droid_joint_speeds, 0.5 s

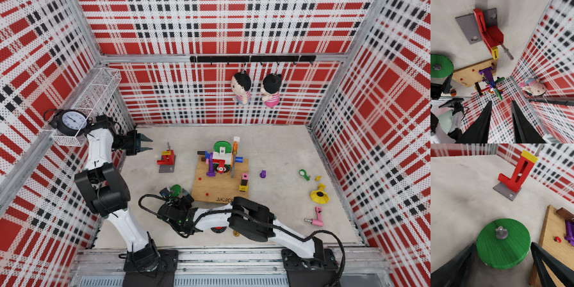R joints 76 145 101 1 48 13, 259 240 28, 83 30 -46, 47 -82 32, 92. L joints 24 109 102 -72 49 -63, 412 345 230, 41 -64 -65, 86 4 51, 33. Camera -126 56 880, 64 0 -77, -1 -100 0

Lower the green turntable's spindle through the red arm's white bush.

[0.00, 0.01, 0.03, -0.03, 0.01, 0.02, 0.65, 0.00, 0.00, 0.00, 0.00, 0.00, 0.00, 0.65]
